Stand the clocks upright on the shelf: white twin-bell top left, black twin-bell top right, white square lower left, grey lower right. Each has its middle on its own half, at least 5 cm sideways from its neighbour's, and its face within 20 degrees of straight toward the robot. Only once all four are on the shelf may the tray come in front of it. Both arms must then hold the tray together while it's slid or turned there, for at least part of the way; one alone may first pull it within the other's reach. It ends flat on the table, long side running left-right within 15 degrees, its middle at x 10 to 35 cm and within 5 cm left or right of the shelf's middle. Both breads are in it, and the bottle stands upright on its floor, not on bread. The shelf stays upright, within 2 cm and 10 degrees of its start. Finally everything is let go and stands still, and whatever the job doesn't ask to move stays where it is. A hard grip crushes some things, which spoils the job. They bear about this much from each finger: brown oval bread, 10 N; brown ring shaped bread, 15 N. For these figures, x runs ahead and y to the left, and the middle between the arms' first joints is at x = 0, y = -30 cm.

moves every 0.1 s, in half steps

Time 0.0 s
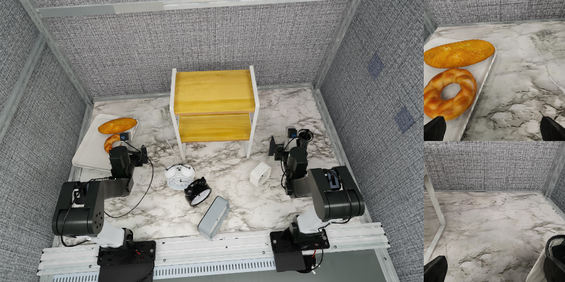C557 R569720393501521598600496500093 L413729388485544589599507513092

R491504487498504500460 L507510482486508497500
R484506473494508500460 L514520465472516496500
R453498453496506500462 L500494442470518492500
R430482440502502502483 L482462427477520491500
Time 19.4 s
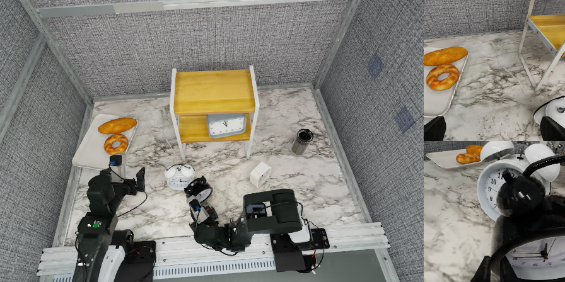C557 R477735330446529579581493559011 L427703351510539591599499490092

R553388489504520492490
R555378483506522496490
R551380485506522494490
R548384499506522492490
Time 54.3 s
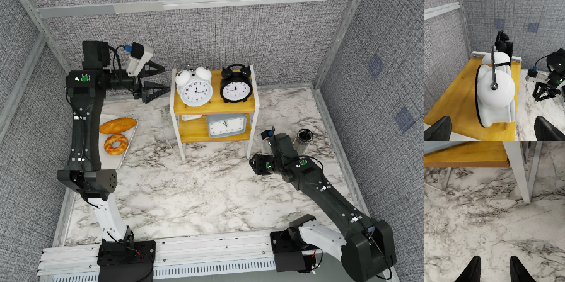C557 R532714360456576547590536525029 L465637391593525529529501404081

R370518490475504509500 L438548568506458528500
R368520488475508509500 L442578569500448536460
R366524488476508507500 L440580564502442540460
R380524489478512507500 L438572560505442544466
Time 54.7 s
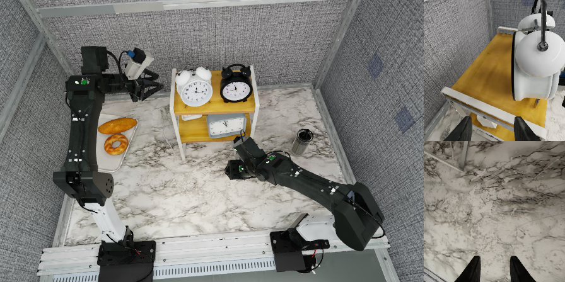C557 R509721354454583532588540524029 L457648398580539546547507412039

R392522491482512505500 L438568562505442544486
R416516497486514503500 L436572566503444544493
R432512500490512501500 L434580564497444544500
R460504506496510502500 L424586563493444542500
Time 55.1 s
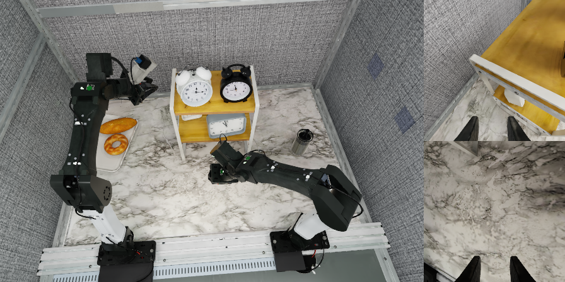C557 R496725351454585524588543518029 L449659405557552563563521425029

R481498511500510502500 L416586559493444542500
R495496514504508500500 L410588555490444539500
R497494516504506500500 L409590551490444537500
R497494514504506500500 L413596545488442533500
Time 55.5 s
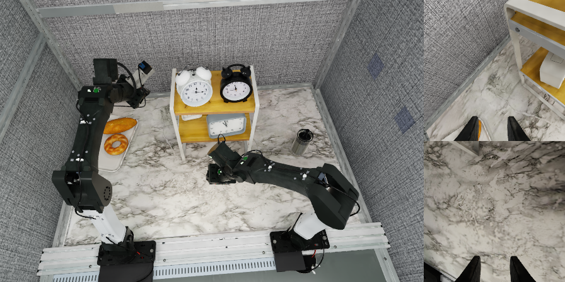C557 R495725351454585524589544516029 L438671412531564571574531440029

R497496514504504500500 L417612543484442529500
R497496512 L422620535480442527500
R497498510 L426624534480442525500
R500500506 L428638530479442523500
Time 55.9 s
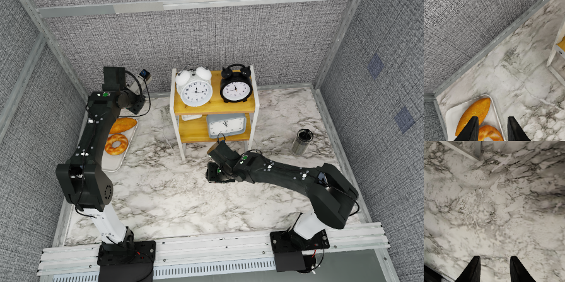C557 R494724352454585526589544516029 L429684415509571570581536453029

L433648522477442523500
L435650514477444521500
L436646506479444521500
L438646498479448519500
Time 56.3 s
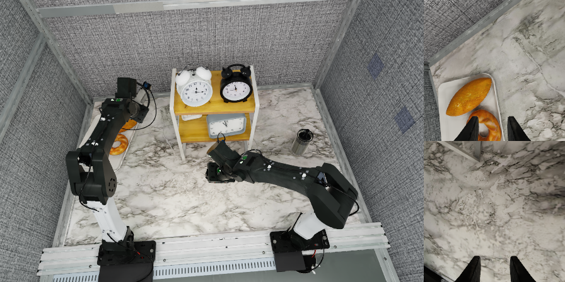C557 R494724352454585526589544516029 L420707416485579559587539469029

L438646494479452519500
L444640495481460515500
L446632497483466513500
L450614497485472511500
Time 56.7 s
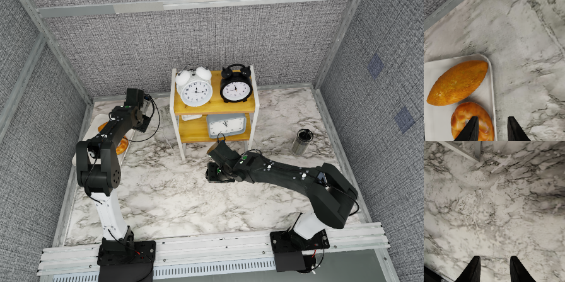C557 R494724352454585526589544516029 L416726415474583549588541477029

L454598499487478511500
L458570497489482509500
L466548494492484507500
L472534492494486508500
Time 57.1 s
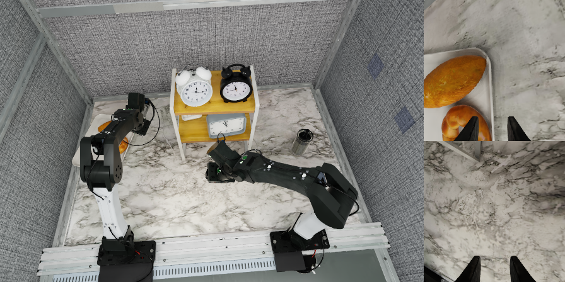C557 R494724352454585526589544516029 L413733416471584546589541480029

L478530493494488508500
L479530491494488508500
L479532491492488505500
L483530491492490505500
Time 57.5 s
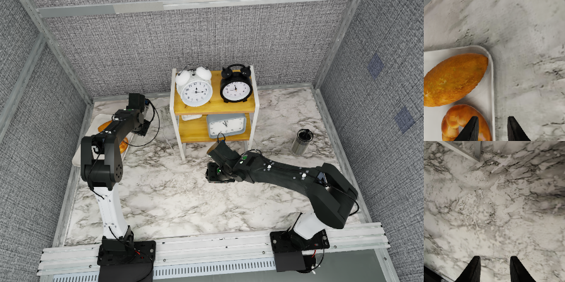C557 R494724352454585526589544516029 L411735416468584544589543482029

L486520493494494504500
L490506495
L496494498
L500494498
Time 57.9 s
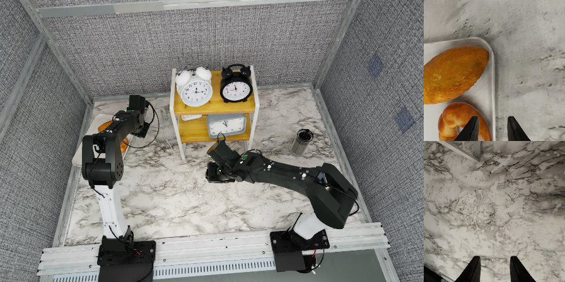C557 R494724352454585526589544516029 L410737415466585541588544483029

L502494500
L502494502
L502492502
L502492502
L502492504
L502492504
L502494504
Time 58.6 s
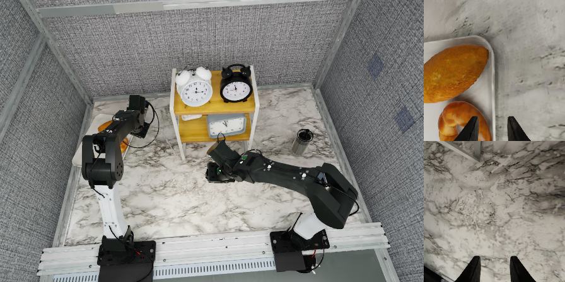C557 R494724352454585526589544516029 L410737414466585541588544483029

L502494502
L502496502
L502496502
L495512516504500500500
L488526529
L482542533
L478562531
